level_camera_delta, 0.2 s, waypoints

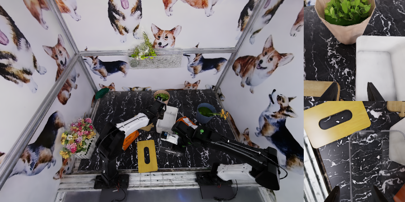R 118 734 278, -37 92 16, 28 -5 96, 42. L 39 754 532, 22 71 67, 96 -2 -28, 43. Camera 896, -1 77 64, 100 1 0

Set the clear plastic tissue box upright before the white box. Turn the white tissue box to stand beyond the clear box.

R499503495498498499500 L500500500500500500499
